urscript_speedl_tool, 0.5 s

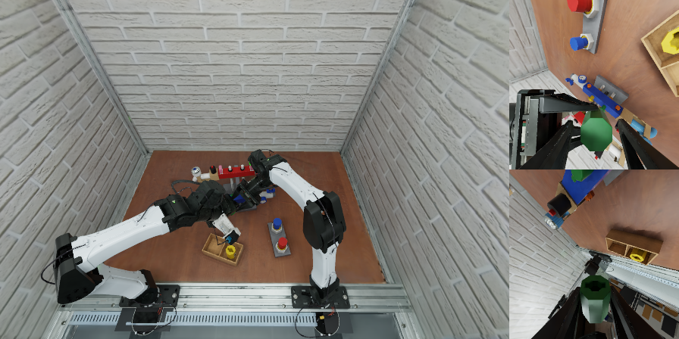R -77 694 409, -73 61 -31, 67 55 -50, 36. L -89 680 377, 45 77 46, -73 61 -31, 59. Camera 889, 0 77 64, 100 0 0

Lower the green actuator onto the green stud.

speedl(in_tool([0.000, 0.001, 0.000, 0.00, 0.00, 0.00]), a=5) # right
rq_move(253) # right
speedl(in_tool([0.001, 0.000, 0.000, 0.00, 0.01, 0.00]), a=5) # left
rq_move(255) # left
